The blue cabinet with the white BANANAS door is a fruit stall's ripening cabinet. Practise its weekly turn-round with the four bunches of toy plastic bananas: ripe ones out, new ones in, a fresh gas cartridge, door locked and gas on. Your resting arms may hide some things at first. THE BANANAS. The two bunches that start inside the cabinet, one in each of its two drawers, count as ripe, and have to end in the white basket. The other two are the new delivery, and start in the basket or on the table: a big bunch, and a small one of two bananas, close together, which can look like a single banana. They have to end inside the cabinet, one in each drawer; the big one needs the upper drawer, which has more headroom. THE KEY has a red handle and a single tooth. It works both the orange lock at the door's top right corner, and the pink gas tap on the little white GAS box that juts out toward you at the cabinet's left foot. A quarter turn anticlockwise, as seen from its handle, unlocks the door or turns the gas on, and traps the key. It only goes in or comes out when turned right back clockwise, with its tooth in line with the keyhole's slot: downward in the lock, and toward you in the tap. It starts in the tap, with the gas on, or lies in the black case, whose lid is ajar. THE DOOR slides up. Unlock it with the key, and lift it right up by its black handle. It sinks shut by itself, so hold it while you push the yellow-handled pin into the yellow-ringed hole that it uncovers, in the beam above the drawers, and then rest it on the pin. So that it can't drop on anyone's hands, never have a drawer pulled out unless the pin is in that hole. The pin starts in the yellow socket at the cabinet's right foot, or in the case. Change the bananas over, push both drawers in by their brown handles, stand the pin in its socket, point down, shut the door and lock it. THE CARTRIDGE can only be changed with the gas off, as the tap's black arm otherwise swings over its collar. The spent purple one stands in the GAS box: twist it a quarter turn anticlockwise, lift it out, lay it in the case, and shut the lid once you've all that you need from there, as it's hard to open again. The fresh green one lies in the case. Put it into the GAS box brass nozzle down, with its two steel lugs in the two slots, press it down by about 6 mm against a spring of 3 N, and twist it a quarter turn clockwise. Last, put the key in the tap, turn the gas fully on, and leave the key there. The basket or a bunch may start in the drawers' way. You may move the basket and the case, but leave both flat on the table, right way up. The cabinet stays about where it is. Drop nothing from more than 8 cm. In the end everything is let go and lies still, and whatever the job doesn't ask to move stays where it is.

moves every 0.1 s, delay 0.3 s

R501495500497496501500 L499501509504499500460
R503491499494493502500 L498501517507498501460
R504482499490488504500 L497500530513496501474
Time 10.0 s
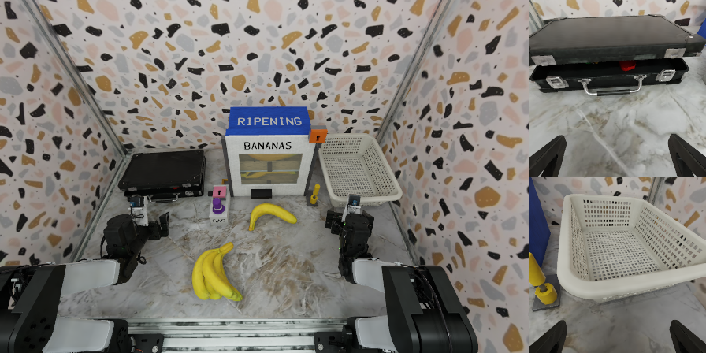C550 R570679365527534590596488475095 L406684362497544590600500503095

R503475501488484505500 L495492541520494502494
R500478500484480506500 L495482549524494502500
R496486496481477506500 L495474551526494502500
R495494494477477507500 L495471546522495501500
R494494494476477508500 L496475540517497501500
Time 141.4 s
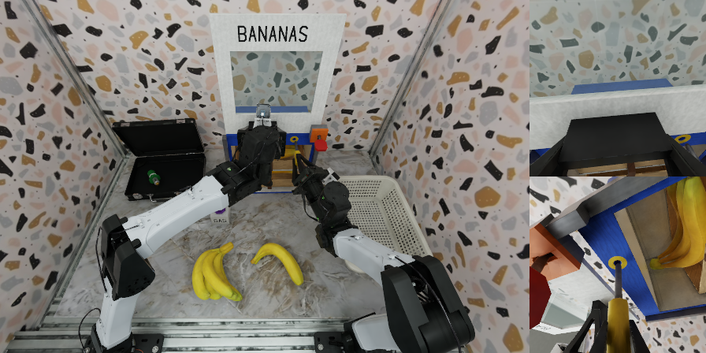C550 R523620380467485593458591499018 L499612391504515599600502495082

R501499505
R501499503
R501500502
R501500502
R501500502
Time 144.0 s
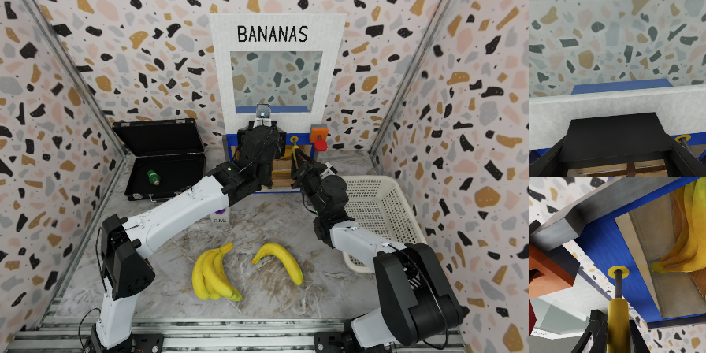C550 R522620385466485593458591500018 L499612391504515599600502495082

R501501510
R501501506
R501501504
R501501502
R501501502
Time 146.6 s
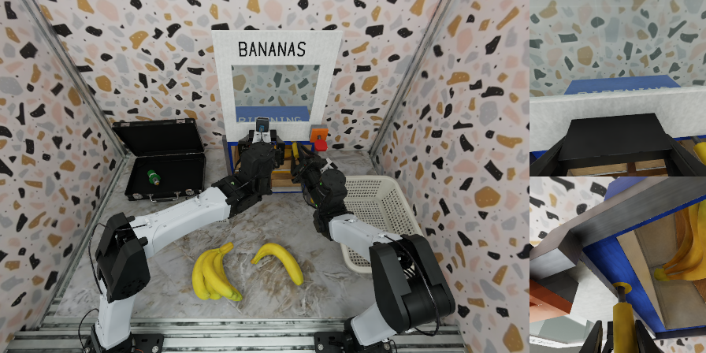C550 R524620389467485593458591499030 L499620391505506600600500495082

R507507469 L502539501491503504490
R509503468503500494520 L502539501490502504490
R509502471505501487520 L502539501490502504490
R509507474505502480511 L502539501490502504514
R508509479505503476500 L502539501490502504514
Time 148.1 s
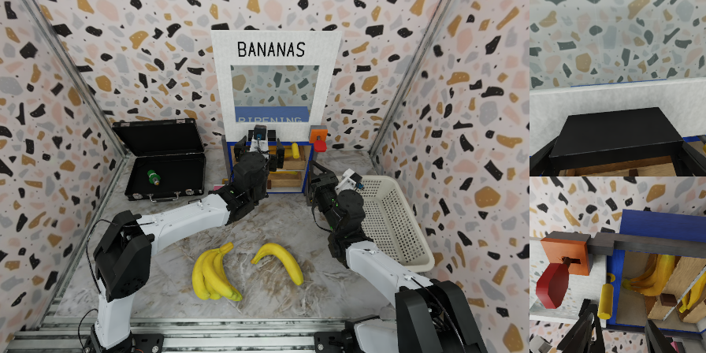C550 R532628374472494596510599509050 L499622393508498600600502492094

R505514489501501478500 L498520470493498500500
R504515488501500478500 L500509466495498497500
R505515488501500476500 L497507465495497497500
R507517486501500473500 L495513473494496498500
R507518486501500472500 L496515483495496498500
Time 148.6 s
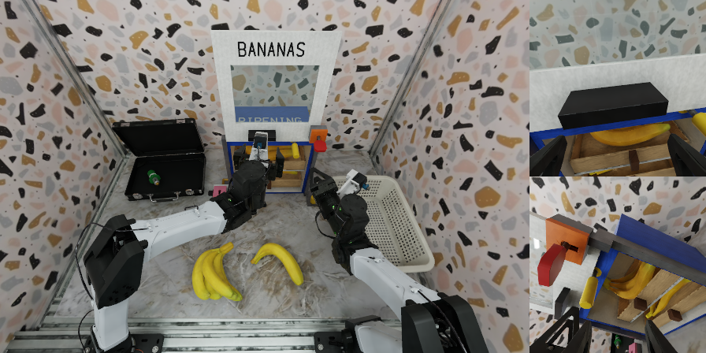C550 R534632372474500597539591511050 L499625386510501599599505490094

R506519486501500471500 L497517493495496498500
R506519486500499471500 L497522496494496499500
R507519486500499471500 L497522496494497499500
R507519486500499471500 L498521496494497499500
R506520486500498470500 L498521496494497499500
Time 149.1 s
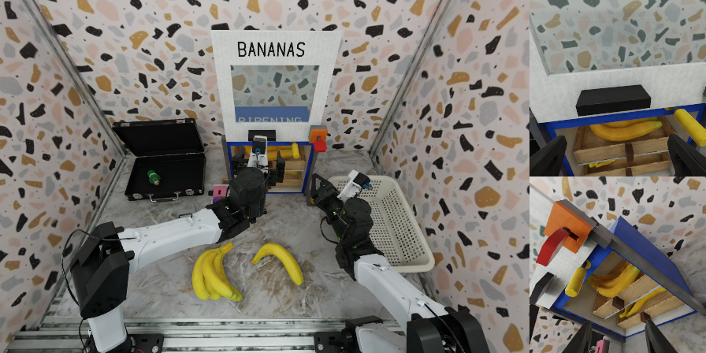C550 R536637369477505597564576512050 L498622379510500599599503490094

R506521486499498470500 L498520496494497499500
R507520486499498470500 L498520496494497499500
R507520486499498471500 L498520496494497499500
R507521486499497471500 L498520496494497499500
R507521487498497472500 L498520496494497499500
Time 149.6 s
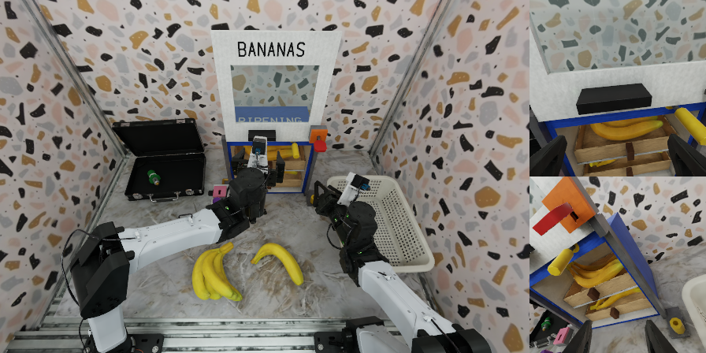C550 R540642365480511597585551512050 L498622379510500600599503490094

R504518489498497478500 L499519497494498499500
R502516489499497481500 L500515497495499500500
R502517489498497482500 L501510498497499500500
R503517489498497482500 L501507499
R502514491499498486500 L501506499
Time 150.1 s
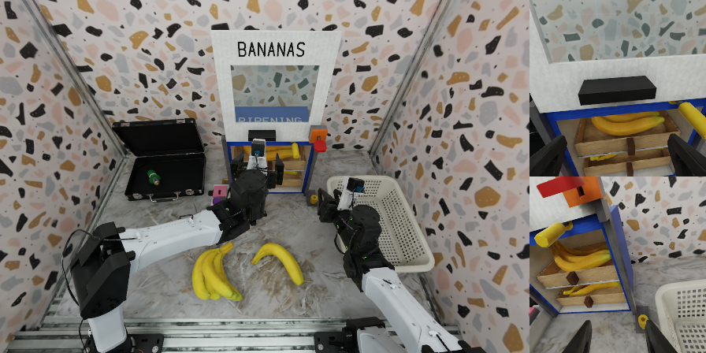C550 R543646363483516597596524513050 L497625379508503600600502492094

R502514491499498486500 L501506499
R502515491499498486500 L502506499
R502512492499498489500 L502506499
R501511493499498493500 L502506499
R499510494499498496500 L502506499
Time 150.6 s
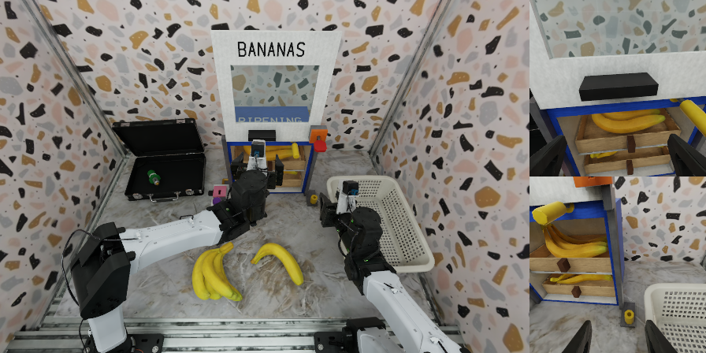C550 R545650361485519597599507514050 L497626378507504600600501493094

R498509494498498498500 L502506499
R497509494499498498500 L502506499
R497508494 L501505500
R497507494 L501504500
R497507494 L500504501
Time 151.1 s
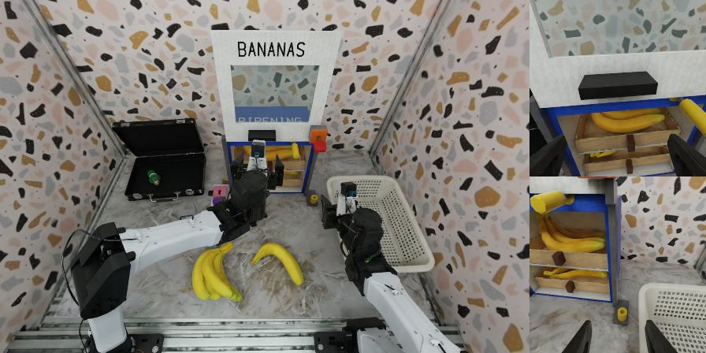C550 R546651360486521597599500515050 L497626378507504600600501493094

R497507494 L500504501
R497508494 L500503501
R497508494 L500503501
R497506496 L500504501
R497503497 L500503501
R497503497 L500503501
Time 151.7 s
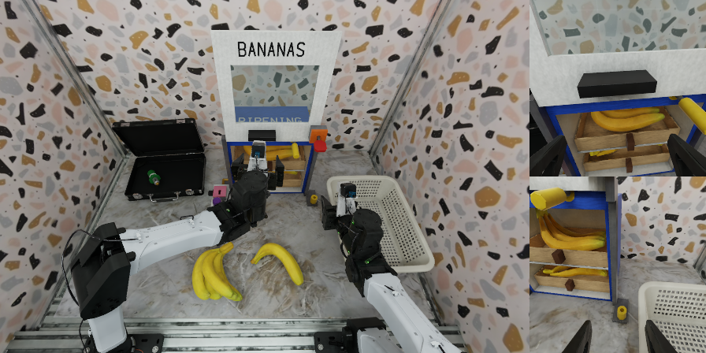C550 R546652360486521597599499515050 L497626378507505600600501493094

R497503497 L500503501
R497503497 L500503501
R497503497 L500503501
R497503497 L500503501
R498501498 L500503501
R498499500 L500503501
L500503501
L500502500
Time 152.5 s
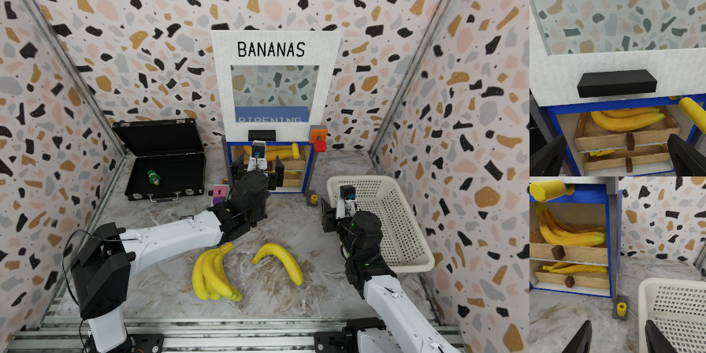C550 R546653359486522596599499515050 L497626378507505600600501493094

L501502500
hold
hold
hold
hold
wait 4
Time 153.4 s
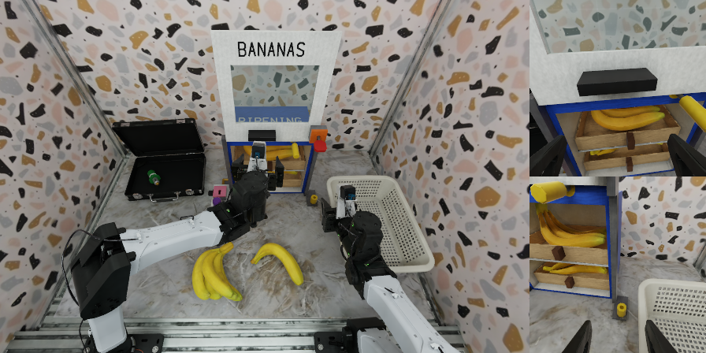C550 R546653359486521597599499515050 L497627378507505600600502493094

L496507490495497500478
L492513479491494499478
L487518468486491498488
L481517460484489497500
L477508466487489497500
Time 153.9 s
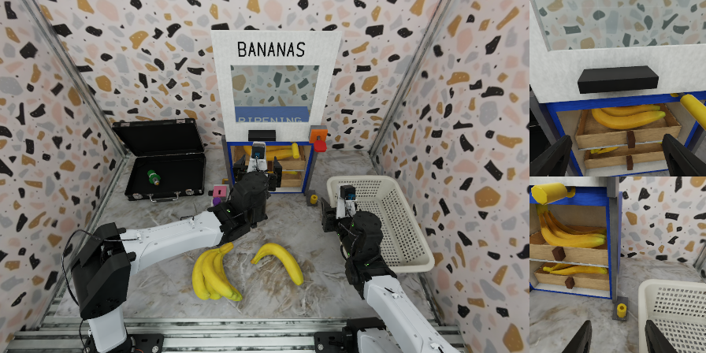C550 R546653359486521597599499515050 L497629377506507600600502494079

L474507466487487496500
L473509465486486496500
L476507468488487497500
L475507464487487497500
L472509463486485497500
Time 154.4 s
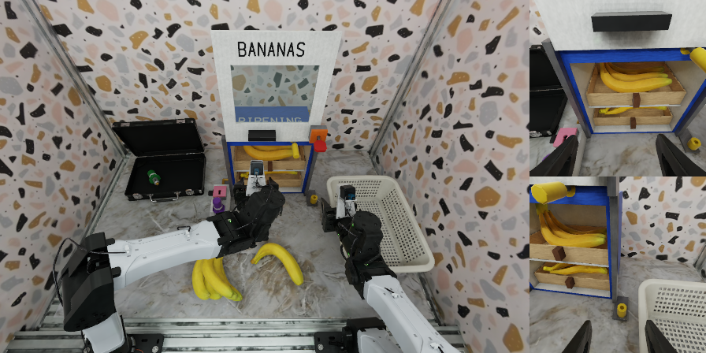C550 R546653359486521597599499515050 L494639363496526596600501504073

L474507467488486498500
R489503505500501500500 L473514465487486499500
R477505511500502500500 L472524463484486502500
R477505513500503501500 L475525466485488503500
R479500517502507501500 L477522466485488502500
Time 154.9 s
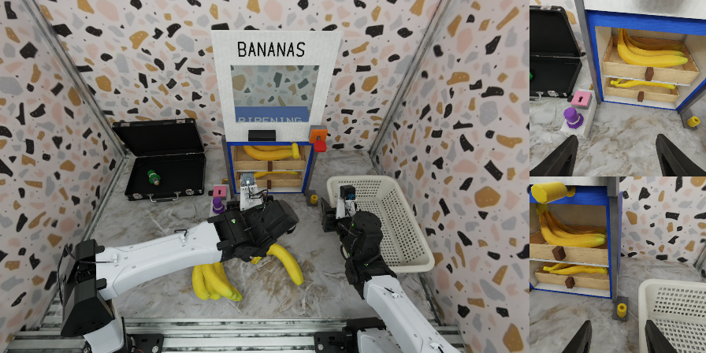C550 R545653359485521597599499516050 L489642350487542590599495517073

R479491521506510502500 L476520466485488502500
R474488525507510503500 L477519465484488501500
R473487526507511503500 L477520463484488502500
R475486527508512504500 L477520462483488502500
R474486526508512504500 L478519462483488502500
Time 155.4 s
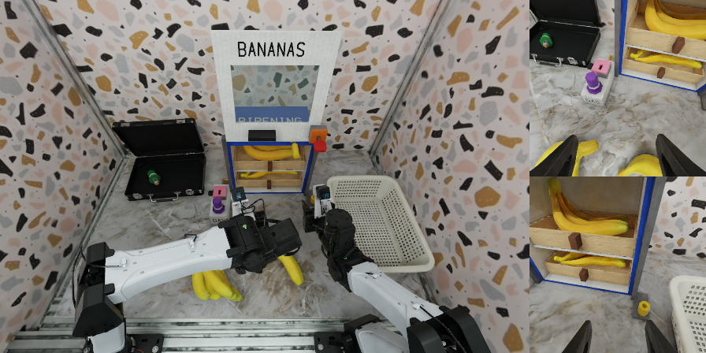C550 R531661363483527595598496519050 L483650337477557579595497530073

R473489526507511504500 L478518462483488502500
R473491525506511504500 L477518462483488502500
R472492525506511504500 L477518462483489502500
R474494525505511504500 L476519461483489503500
R477495525505510504500 L476516463484490503500
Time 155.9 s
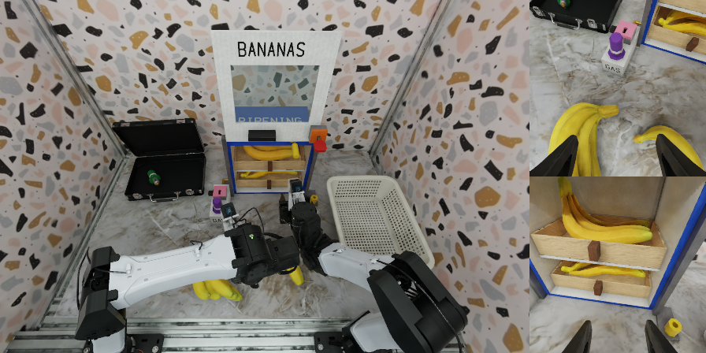C550 R516663372488524596599495514050 L478657323470571564591501542073

R483496523504509504500 L477511466486491503500
R487496519504508504500 L478506471488492503500
R492495514503507503500 L480500478491494503500
R497496514502506503500 L481498482492495502500
R501496515502505503500 L481497484493496502500
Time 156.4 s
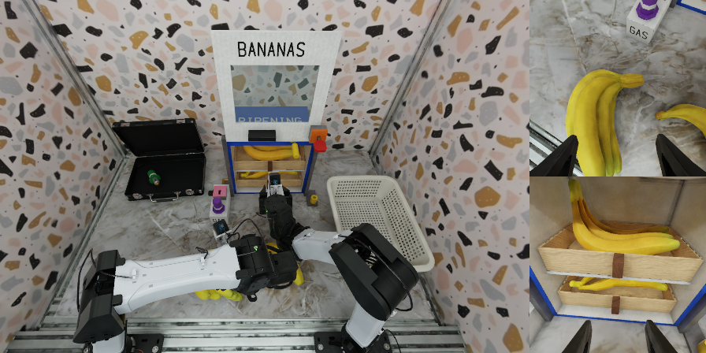C550 R503664381493521598600495508050 L475666311464581547586508551073

R503498515501504502500 L481497485494496503500
R503500514501504502500 L483496487495497503500
R504499514501504502500 L485496488495497503500
R504499515501503502500 L485496488496497503500
R504499515501503502500 L485496488496498502500
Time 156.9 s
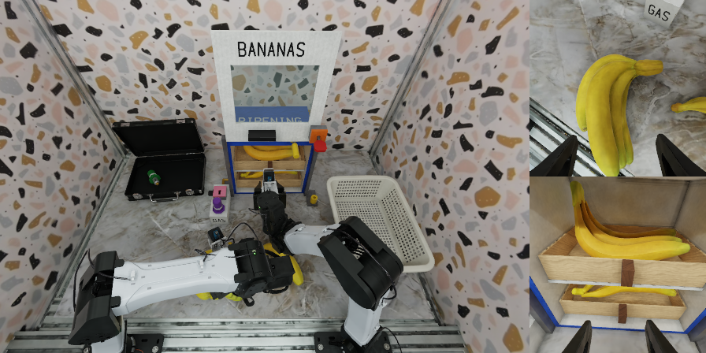C550 R500665384495519598600496506050 L472669305463584538583512555073

R504498513501503502500 L485495489496498503500
R503498510501502502500 L487493492497499502500
R503497508 L489492494
R503497507 L489492495
R503497507 L489492495
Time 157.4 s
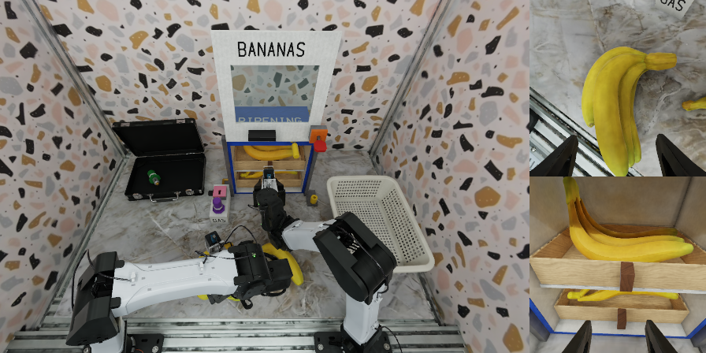C550 R500666388497519598600496504050 L471671303461586534581514556073

R503497507 L489492496
R503497506 L489491496
R503497506 L490491496
R503497506 L490491496
R503497506 L490491496
R503497506 L490491496
R503497506 L490491496
R502499504 L490492496
L491494497499500503500
L493497498499500503500
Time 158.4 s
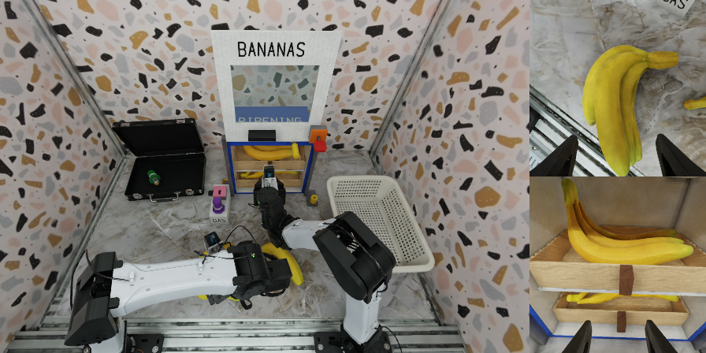C550 R501665389497519598600497503050 L470671302462586533581514557073

L495499498
L495500498
L496500498
L496500498
L496499499
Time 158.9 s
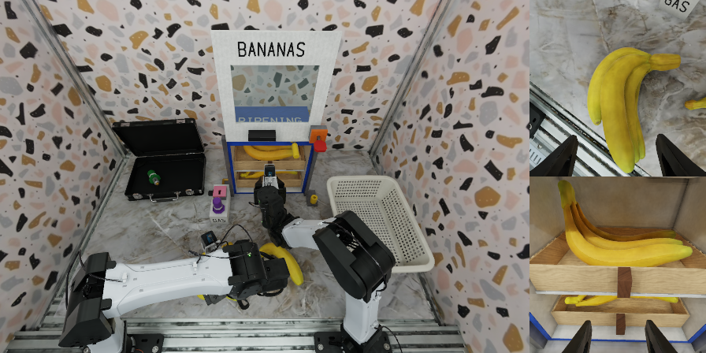C550 R501665389498519598600498503050 L469669302461586533581515557073

L496499499
L496499499
L496499499
L496499499
L496499499
L496499499
L490508503
L485517508498500501500
L483525512
L490529518500500496500
L498529518501501493500
L502528518502502493500
L505526518502502493500
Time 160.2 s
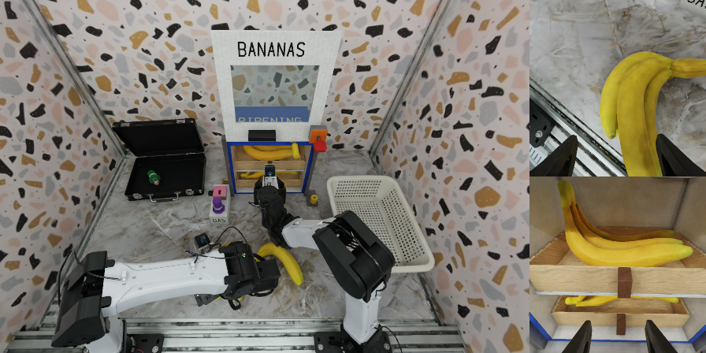C550 R501665390498519598600498503050 L461673302455584530579521557073

L505525518503502493500
L508517515503502493500
L510510512504502494500
L512504511504502494460
L510504510504502495460
